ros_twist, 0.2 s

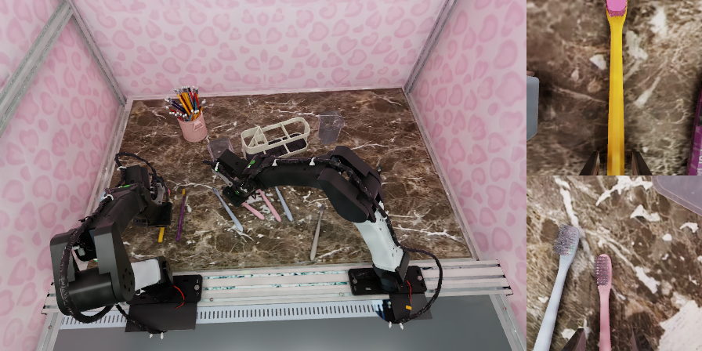R 280 114 22, 28 31 -91, 74 -67 0, 33. L 201 337 16, 20 0 -98, 0 -100 0, 23. Camera -176 21 847, 53 0 -85, -4 -100 -2

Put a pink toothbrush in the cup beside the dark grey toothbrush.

right_twist: {linear: {x: -0.001, y: -0.004, z: -0.032}, angular: {x: 0.00, y: 0.00, z: 0.00}}
right_gripper: {position: 0.034}
left_twist: {linear: {x: 0.000, y: 0.000, z: 0.000}, angular: {x: 0.00, y: 0.00, z: 0.00}}
left_gripper: {position: 0.024}
